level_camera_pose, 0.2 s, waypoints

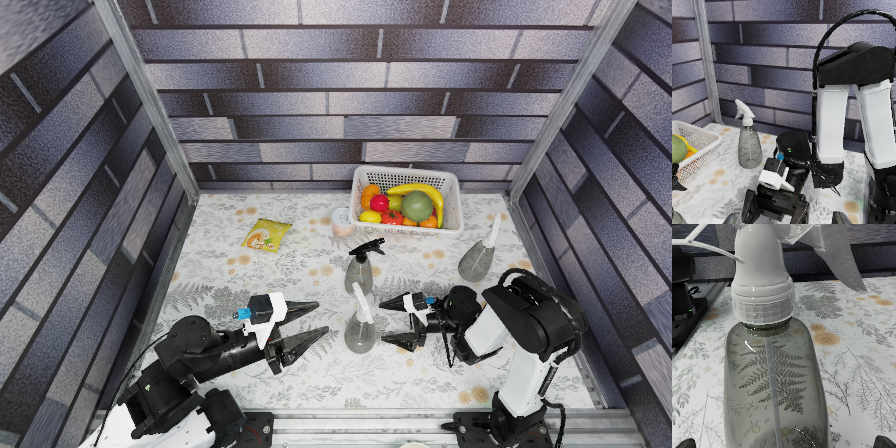R 125 780 334, -100 9 2, 3 5 100, 83. L -33 524 228, 93 -2 37, 37 1 -93, 45. Camera 884, 0 77 63, 100 0 0
R531695334400509502503505600083 L492631307593498537537501407045

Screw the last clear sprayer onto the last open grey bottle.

R534694333400508504505502600084 L492631307593498537537501407046
